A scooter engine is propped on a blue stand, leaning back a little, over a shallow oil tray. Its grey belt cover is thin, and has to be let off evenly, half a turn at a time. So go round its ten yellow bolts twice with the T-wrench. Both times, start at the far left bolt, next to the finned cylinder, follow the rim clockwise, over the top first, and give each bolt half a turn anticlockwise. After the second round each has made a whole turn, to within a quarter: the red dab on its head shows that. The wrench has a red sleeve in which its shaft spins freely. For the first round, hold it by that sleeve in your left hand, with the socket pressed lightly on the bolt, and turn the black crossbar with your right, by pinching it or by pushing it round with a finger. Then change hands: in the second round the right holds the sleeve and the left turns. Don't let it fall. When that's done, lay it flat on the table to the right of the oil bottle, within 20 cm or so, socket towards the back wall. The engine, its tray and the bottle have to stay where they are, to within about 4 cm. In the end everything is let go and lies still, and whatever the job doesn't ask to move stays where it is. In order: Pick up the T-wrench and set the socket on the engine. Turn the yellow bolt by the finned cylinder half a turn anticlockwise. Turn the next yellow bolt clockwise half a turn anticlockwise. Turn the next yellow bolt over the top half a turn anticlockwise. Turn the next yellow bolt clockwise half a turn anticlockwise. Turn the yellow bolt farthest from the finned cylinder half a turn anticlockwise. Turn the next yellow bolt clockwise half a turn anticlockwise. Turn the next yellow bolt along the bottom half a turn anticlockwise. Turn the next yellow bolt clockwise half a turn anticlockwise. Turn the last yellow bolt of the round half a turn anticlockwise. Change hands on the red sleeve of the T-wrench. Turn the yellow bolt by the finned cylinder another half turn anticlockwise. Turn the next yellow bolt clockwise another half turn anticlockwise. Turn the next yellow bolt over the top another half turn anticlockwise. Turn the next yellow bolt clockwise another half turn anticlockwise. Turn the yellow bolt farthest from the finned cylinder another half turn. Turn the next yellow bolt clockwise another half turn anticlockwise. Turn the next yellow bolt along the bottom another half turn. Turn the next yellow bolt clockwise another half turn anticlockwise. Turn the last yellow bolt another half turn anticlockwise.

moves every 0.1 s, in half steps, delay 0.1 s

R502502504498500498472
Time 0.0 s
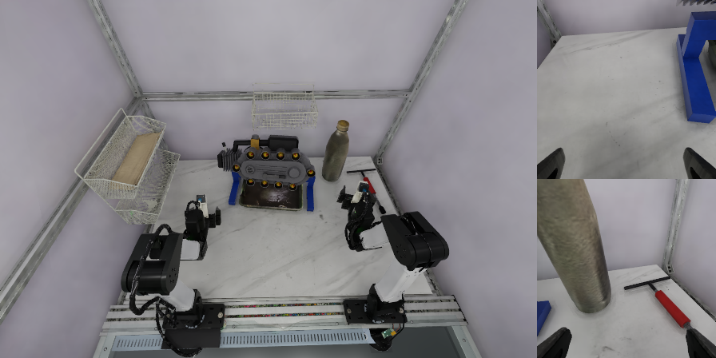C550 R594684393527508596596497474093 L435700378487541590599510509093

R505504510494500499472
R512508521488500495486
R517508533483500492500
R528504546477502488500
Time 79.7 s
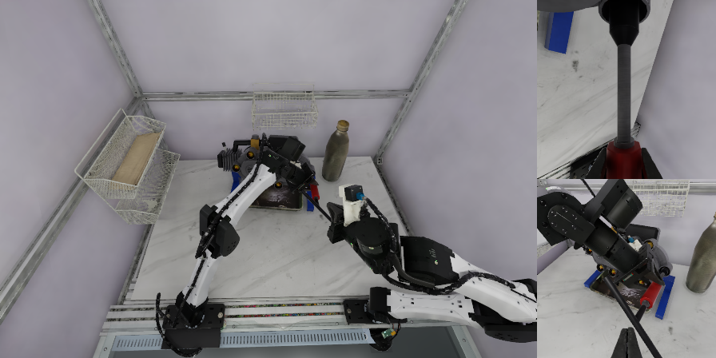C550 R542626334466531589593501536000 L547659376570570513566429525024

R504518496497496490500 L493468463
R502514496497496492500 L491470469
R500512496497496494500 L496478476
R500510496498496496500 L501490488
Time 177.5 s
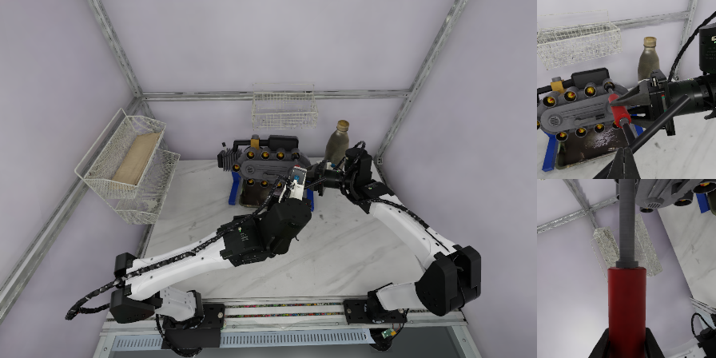C550 R523635369408523532510592461024 L523616344531524592594504467000

R505498506 L504490500501498494500
R502498504
R502498504
R502498504
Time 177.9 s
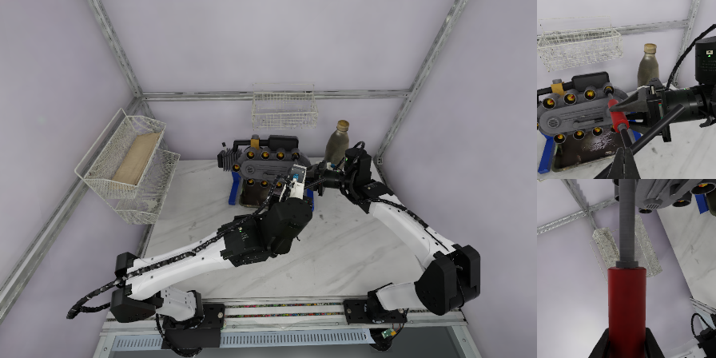C550 R523636370408523532510591461024 L523615344530522593595502468000

R502496502
R502494502
R500492500
R500492500
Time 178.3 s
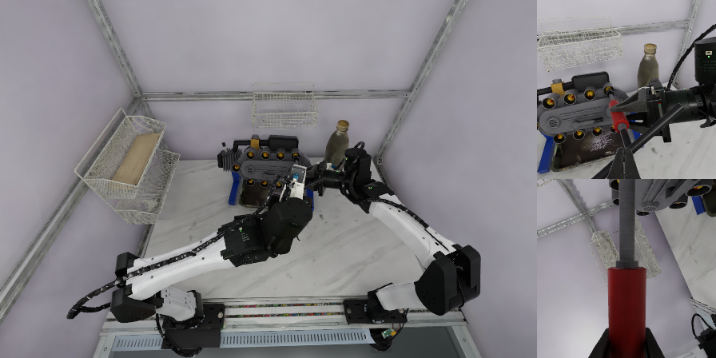C550 R523636370409525533510591459024 L523615344530522593595502468000

R500496500
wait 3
R503500506
R503502512498500500490
R503504516
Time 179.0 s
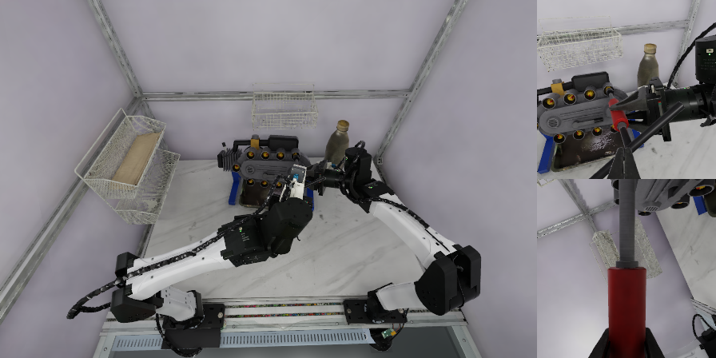C550 R523635370409524533510591460024 L523615344530522593595502468000

R504506518
R501508514498500498490
R501508512
R501506508
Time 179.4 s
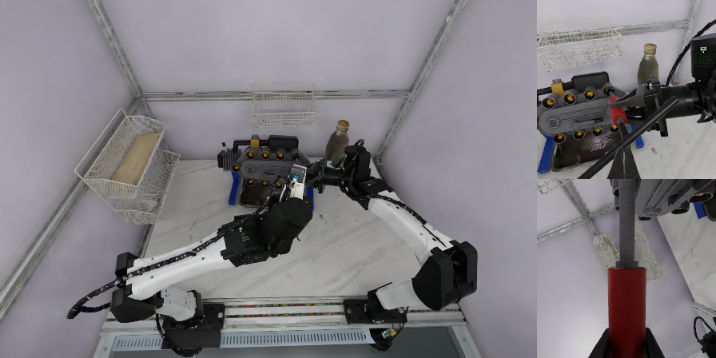C550 R523636373409525533510590458024 L523615344530522593595502468000

R500504504
R502504504
R502502502
R502502502
hold
R502502502
R502502502
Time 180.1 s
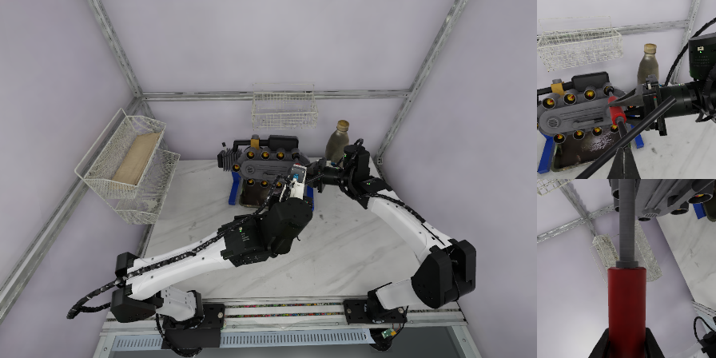C550 R523636373409525533510590458024 L523615344530522593595502468000

hold
hold
hold
hold
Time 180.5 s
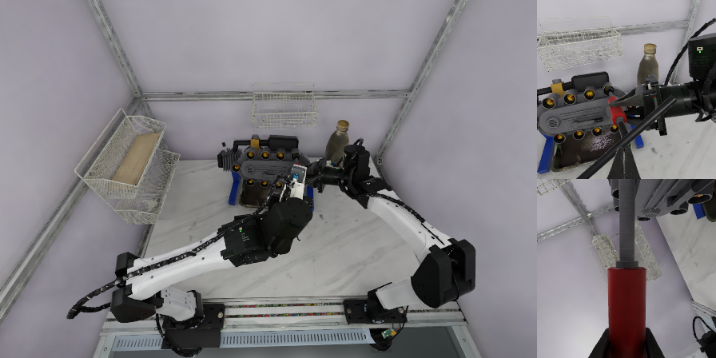C550 R523636373409525533510590458024 L524615344531522593595502468000

R499504516498502500490 L450518523
R497508528 L398532546
R499512536498508498490 L414536568
R505512536498512496490 L459516580
R505512532500512496490 L523512578504506498500
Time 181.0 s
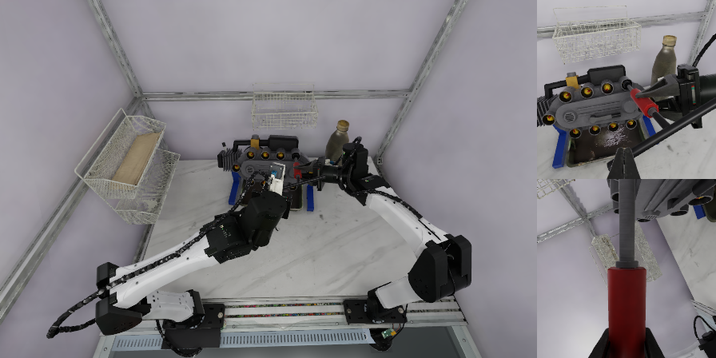C550 R522637375409526532510590457024 L510619353528523593596500471000

R506512526502512496490 L542532581500508504500
R506512526502512496490 L520538546502506502500
R506512526502512496490 L495530511504506498500
R506512526502512496490 L488540477506504495500
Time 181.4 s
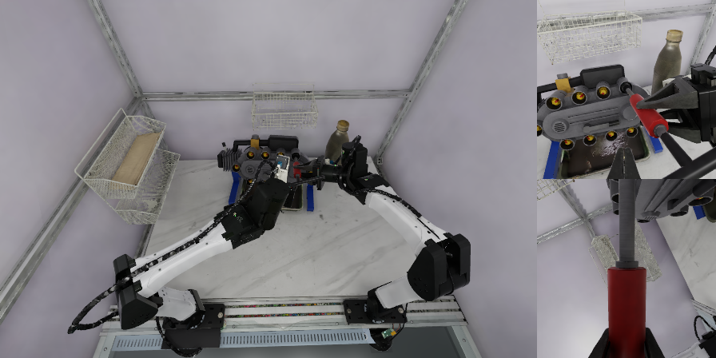C550 R522637376409526531511589456024 L515626361530525592595502469000

R506512526502510496490 L489562463
R506512526502512498490 L516574460
R506510526502512498490 L541582462
R506510526502512498490 L566568472
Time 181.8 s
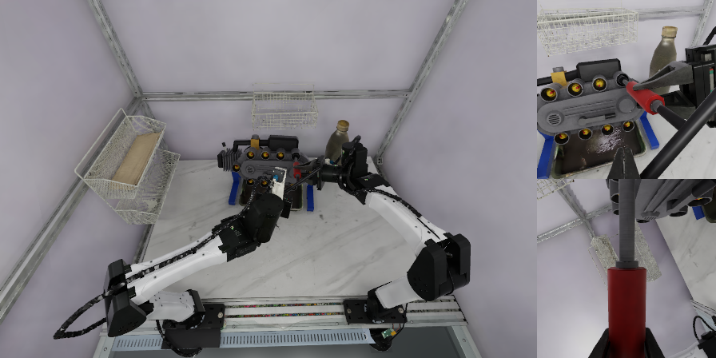C550 R522637376409526531511589457024 L516634355532523592594502467000

R506510526502512498490 L577556481
R506510524502512498490 L584530492
R506510524502510498490 L586498500502494496500
R504510524502510498490 L579454511503496492500
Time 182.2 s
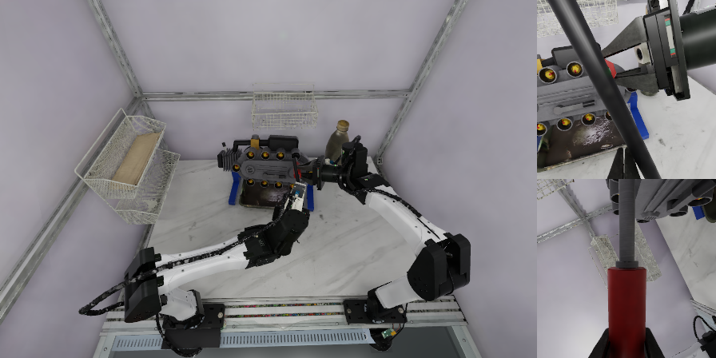C550 R522637376409526531511589457024 L531642353531525592594505467000

R506512524502510498490 L568438518503496494500
R503508516502508498490 L545426528
R503506510502506500490 L527420534
R503506510502506500490 L501432534
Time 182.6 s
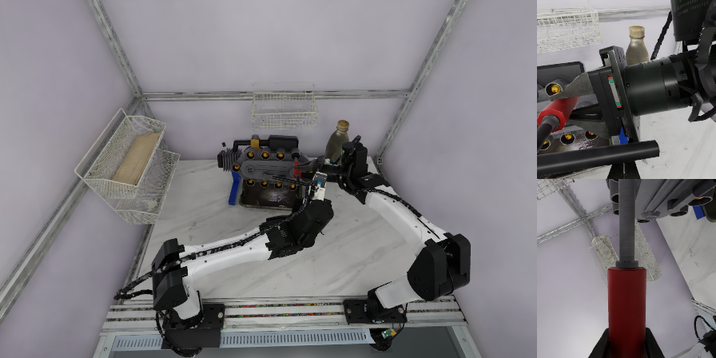C550 R522637376409526531510589456024 L543630356532522592594501467000

R503508510504506498490 L483442532
R503508510504506498490 L469468529499496506500
R503508510504506498490 L466484527499496506500
R502508504504504498490 L471510493499496508500
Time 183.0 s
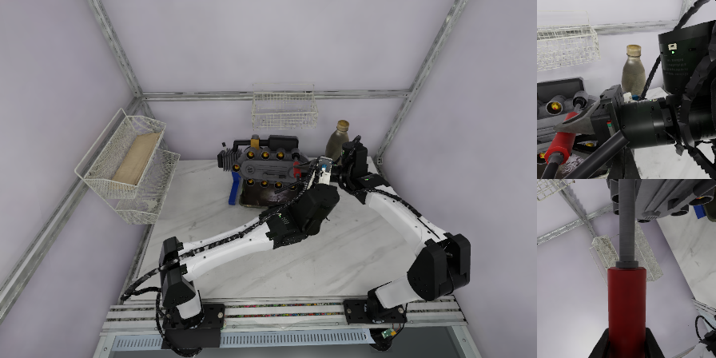C550 R522636376409526532510589456024 L543622358534522592594499466000

R500506500504502500490 L472522460499496506500
R501500486504498500490 L455512424501494506500
R499496472506496501490 L440492399500494504500
R500494462506496501490 L418460419502492500500
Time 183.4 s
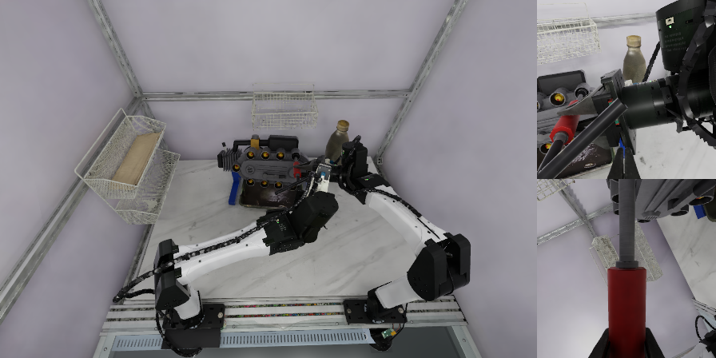C550 R522636376409526532510589456024 L541625348535524591593503464000

R499490450508494501490 L397446453502488498500
R502488452506496501490 L398456487500486502500
R504486455504498502490 L412474502499488508500
R504488461 L442498507497492510500
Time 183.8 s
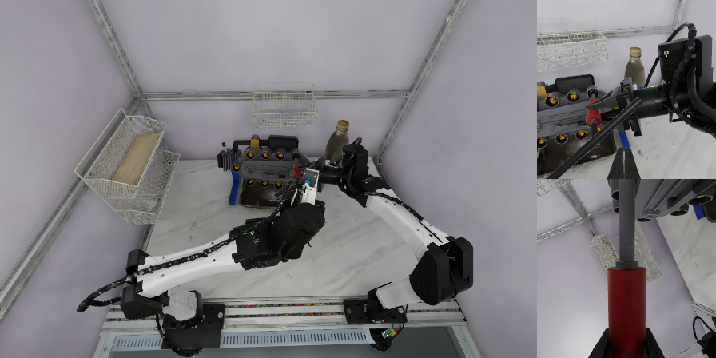C550 R523636373409525533510590458024 L529613341535520591593499464000

R503490468 L463508509499492510500
R501492470 L475506508499494506500
R501492470 L476504506498494504500
R501492470 L476504506500494504500
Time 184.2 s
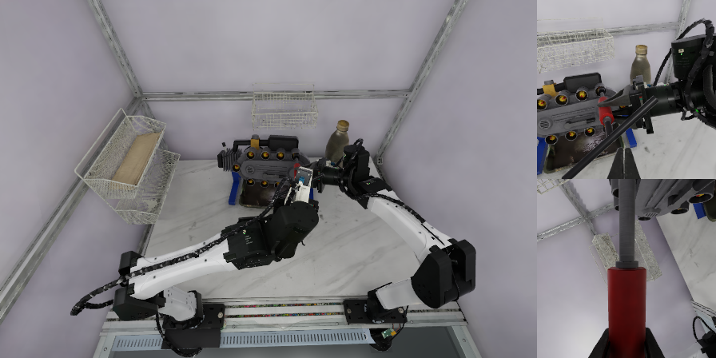C550 R523636372409525533510590459024 L527614341534522592594501465000

R500490476 L479502508500494504500
R498494482 L481500508
R497502490 L484502505
R495508494 L492506503
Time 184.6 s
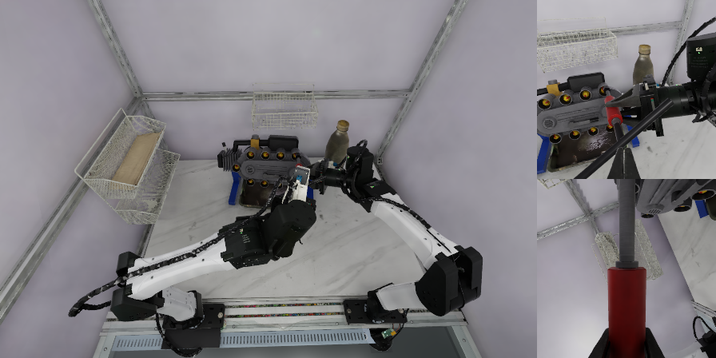C550 R524634370409524534510591461024 L525614342532522592594502467000

R495506494 L496506500
R496502496 L498506500
R496502496 L500506500
R498502496
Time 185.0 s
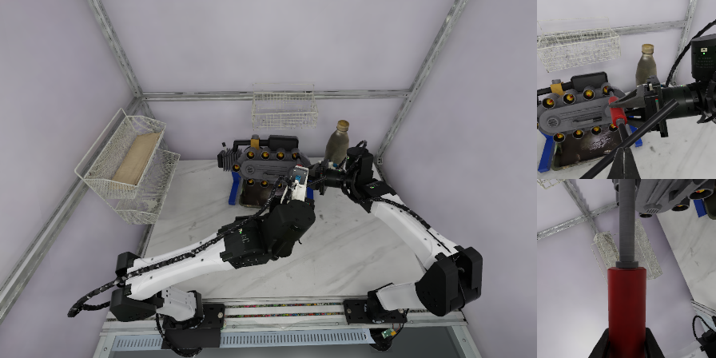C550 R524635370409524534510591460024 L524614342531523592595503468000

hold
hold
hold
hold
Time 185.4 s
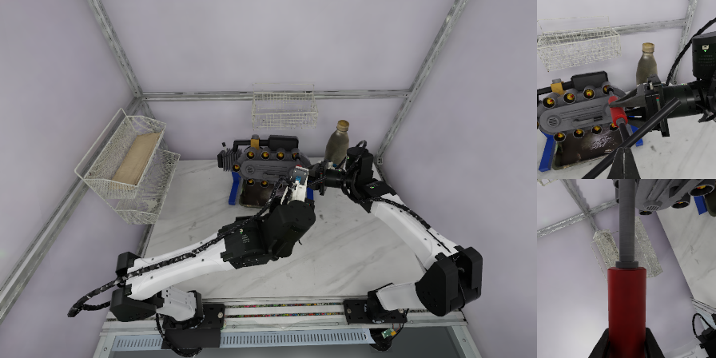C550 R524635370409524533510591460024 L524615342531523592595503468000

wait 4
R501500490506496499490 L512508495
R502496478512490501490 L521520490
R519510462516488501490 L542542480
R538516450520486500490 L562558474502500496500
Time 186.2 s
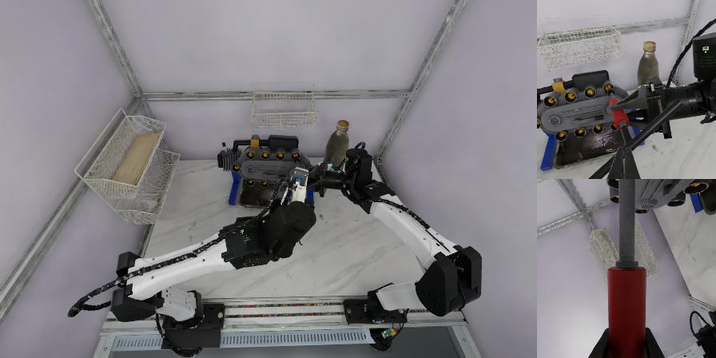C550 R524638367408525529512591459024 L524617342529523593595504469000

R557526445520488502490 L579570467
R572534449520492502490 L583578468504500496500
R569542460516498501490 L570562475503498494500
R559544468510500499490 L552542481503498492500
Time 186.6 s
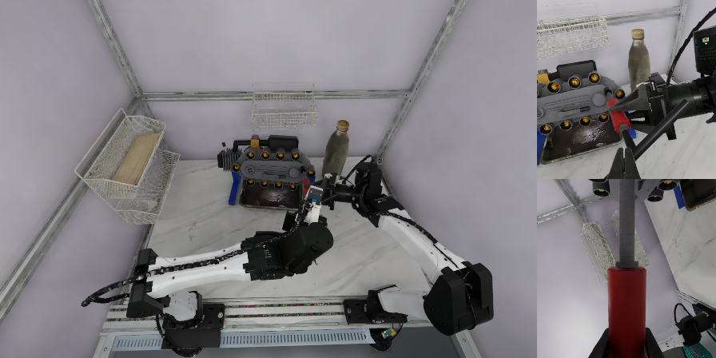C550 R534647359407524529512592462024 L535630336531523592594507467000

R535526493506500499490 L533516489503498490500
R519508510504500500490 L519504492501498490500
R508502517500502500490 L516504495501498494500
R504506522496502498490 L516508495
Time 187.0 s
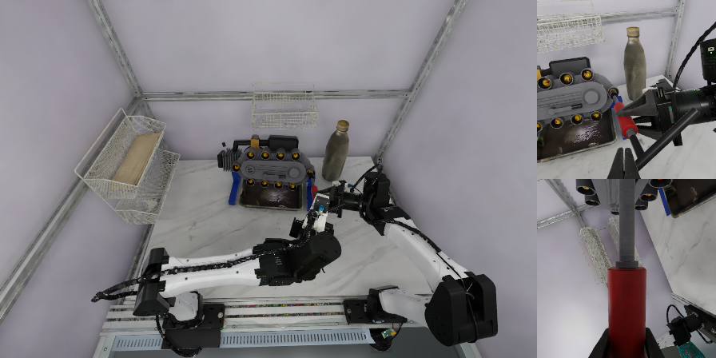C550 R539651359408525531512592462024 L537630336530520593595504469000

R504504520 L516508495
R503498516 L517510492
R505490514 L514510495
R505488512 L510506497
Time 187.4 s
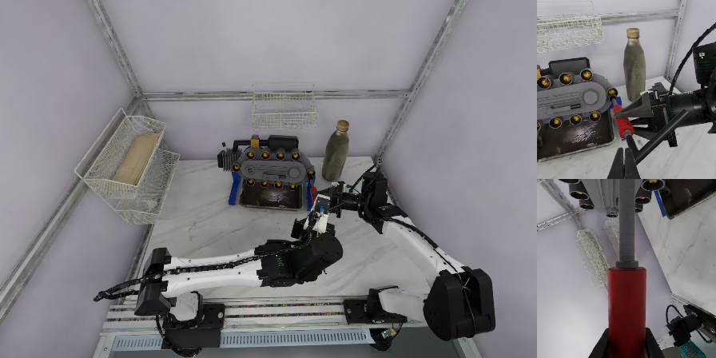C550 R539653359408526530512591460024 L539631335530520593595504469000

R505488512
R505488512
R503490510
R503494506
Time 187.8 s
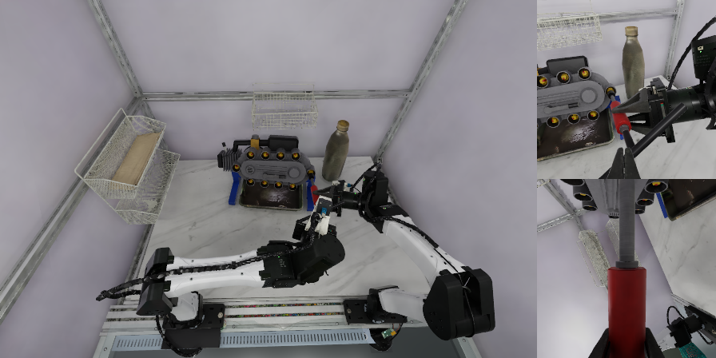C550 R539651361408525531512591461024 L539632335530520593595503469000

hold
hold
hold
hold
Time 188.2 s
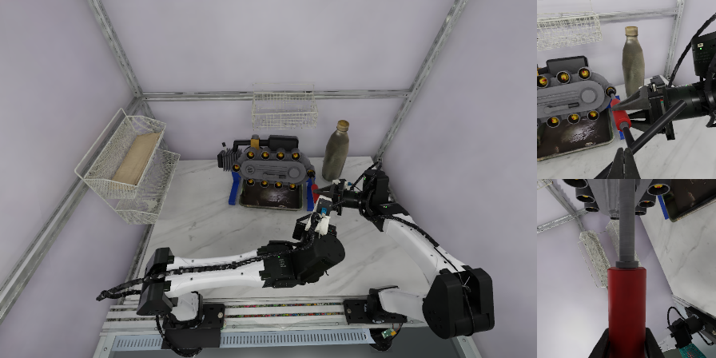C550 R540652361409526531512591460024 L539632335530520593595503469000

hold
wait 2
R501498506500502502490
R503498512
R503498516
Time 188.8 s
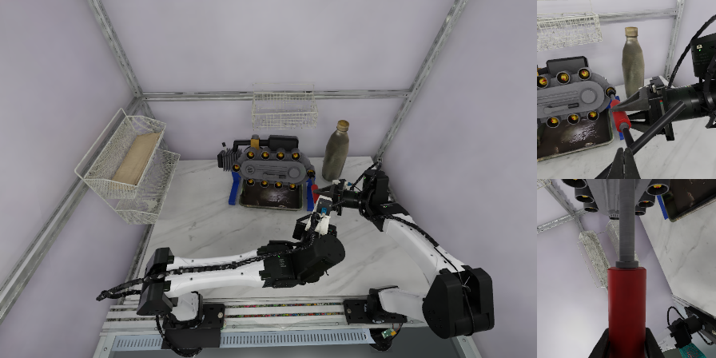C550 R540652361409526531512591460024 L540631335530520593595503469000

R502498518498502500490
R499496516
R499496514
R499500508
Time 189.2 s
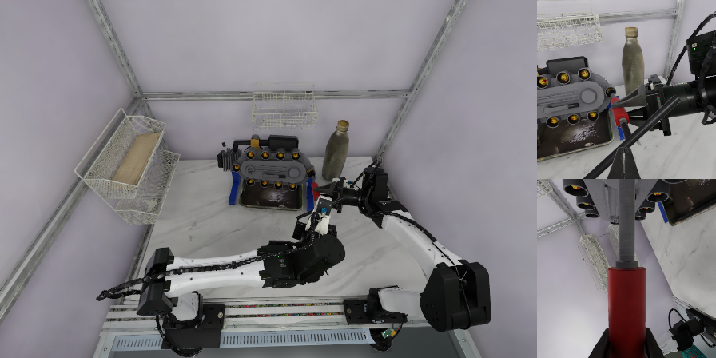C550 R540652364409527531512590459024 L540631335530520593595503469000

hold
hold
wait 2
R499500514498502500490 L447530517
R497504528 L397558534
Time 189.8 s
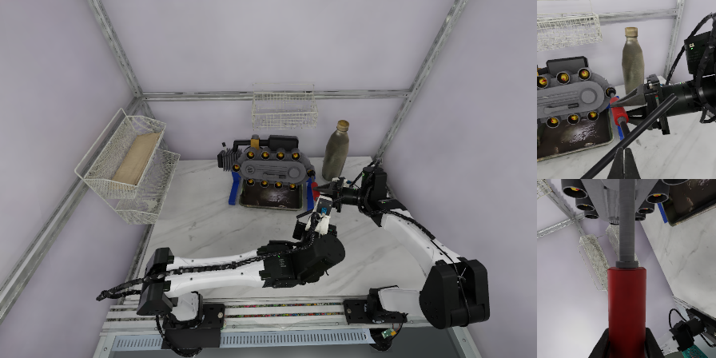C550 R540652365409527531512590458024 L539632335530520593595503469000

R501506536498506498490 L413560558
R505508538500510496490 L461522580499502494500
R505512534503510494490 L520500583501508490500
R505514534505510493490 L539516577502512496500
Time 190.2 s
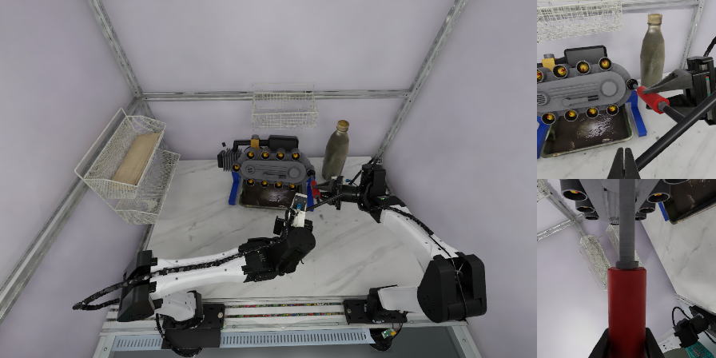C550 R539651366408527529511589455024 L527640346526521594596503472000

R505516532505510493490 L530530541502512498500
R505516530507510493490 L517534506502510496500
R505516530507510493490 L520550472501510494500
R505516530507510493490 L528578457500508500500
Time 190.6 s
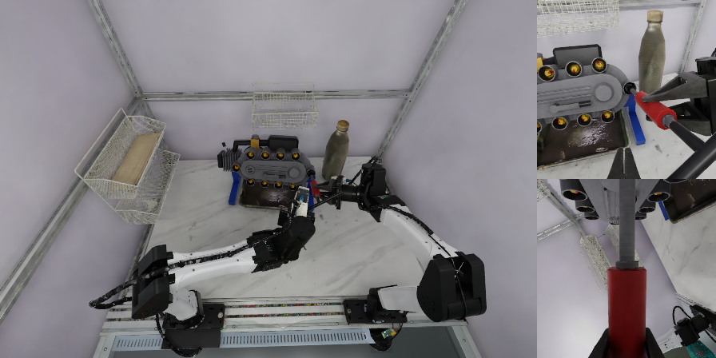C550 R539651366408527529511588455024 L530645351528520594596501471000

R505516532507510493490 L554580455498506502500
R505516532507510493490 L575574463
R505516532507510493490 L591548480
R505516532507510493490 L598510491
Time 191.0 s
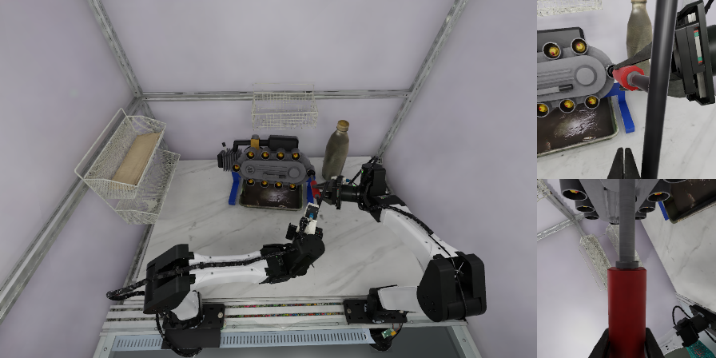C550 R539651366408527529512588455024 L539657345530522593595506468000

R505514530507510493490 L591462506501500490500
R506512526505512493490 L578442515501498492500
R508510523505512493490 L557428525
R508510523505512493490 L543420532
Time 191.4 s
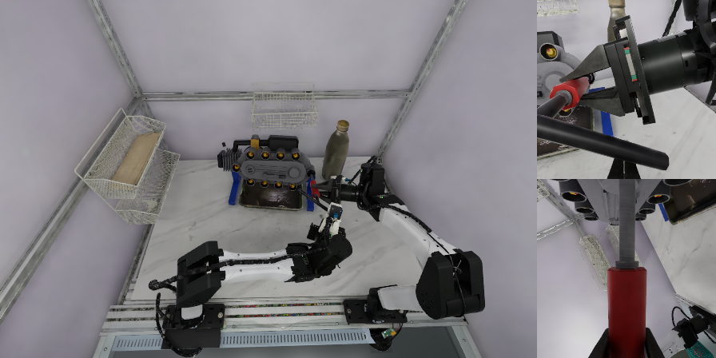C550 R539652367408527529512589455024 L556651346531520593595502468000

R505508516506508495490 L510418539
R503506508506506497490 L488418543
R505506508506506497490 L462438546497500508500
R505506510506506497490 L446452543499500508500
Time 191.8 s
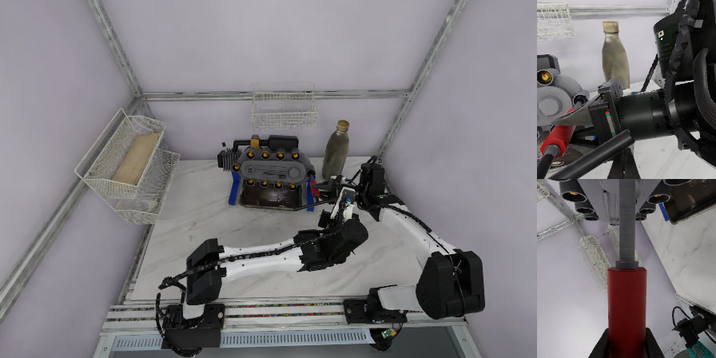C550 R539652367408527529511589455024 L560639349532519593595500468000

R505506508506506495490 L444470529499502508500
R505508508506506495490 L446472521
R502506504506504497490 L461484490
R502504498506502497490 L480500460
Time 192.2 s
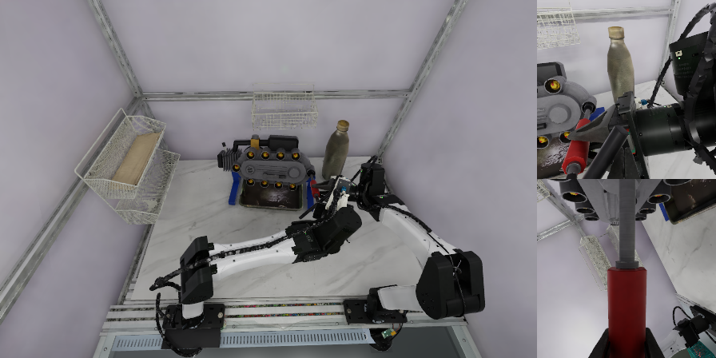C550 R539652367408527529511589455024 L555635352532521592594501467000

R501500484508500499490 L471500424
R499498470508498499490 L456492396
R500494460510498501490 L431480406
R501490450510498501490 L412468436502494496500
